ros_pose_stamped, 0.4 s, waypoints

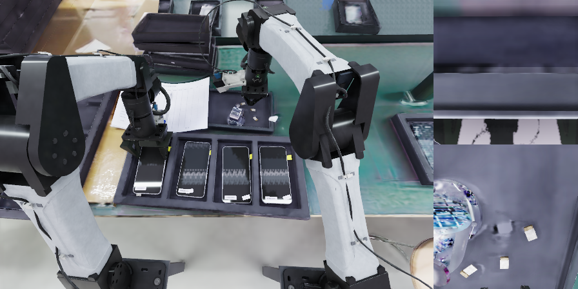R 479 -72 61, 5 1 -100, 100 -4 5, 24. L 297 210 28, -35 0 -94, 0 -100 0, 76. Camera 50 2 551, 48 4 -88, 4 -100 -3
right_pose: {position: {x: 0.4790, y: -0.0717, z: 0.0605}, orientation: {x: 0.719, y: 0.694, z: 0.022, w: 0.013}}
right_gripper: {position: 0.0237}
left_pose: {position: {x: 0.2969, y: 0.2096, z: 0.0283}, orientation: {x: -0.984, y: 0.002, z: 0.176, w: 0.001}}
left_gripper: {position: 0.0758}

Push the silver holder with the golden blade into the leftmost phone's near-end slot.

right_gripper: {position: 0.0240}
left_pose: {position: {x: 0.2933, y: 0.2104, z: 0.0170}, orientation: {x: -0.985, y: 0.002, z: 0.175, w: 0.002}}
left_gripper: {position: 0.0597}
